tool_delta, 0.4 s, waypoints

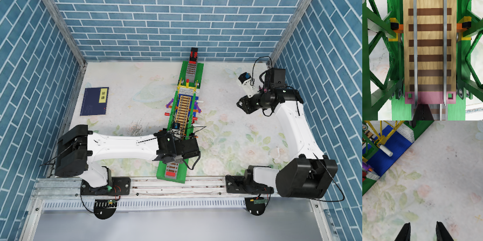R 273 680 475, -31 81 49, 86 1 51, 30. L -16 778 290, 5 92 40, 98 2 -18, 0. Camera 890, 2 87 49, 100 -2 0

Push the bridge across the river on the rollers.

R501500500500500500501 L509510506498498500500
